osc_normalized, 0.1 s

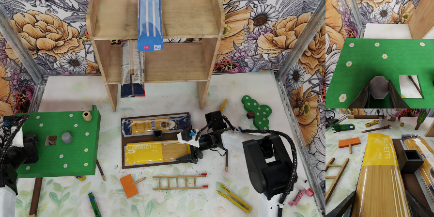R 362 -59 28, -6 91 -42, 100 7 1, 81. L 331 425 203, 79 2 -61, 3 -100 0, 28. Camera -8 14 926, 53 -2 -85, -2 -100 1

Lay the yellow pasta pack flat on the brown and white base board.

[-0.001, 0.003, 0.002, 0.000, 0.000, 0.000, -0.49, 0.000, 0.000, 0.000, 0.000, 0.000, 0.000, 1.00]
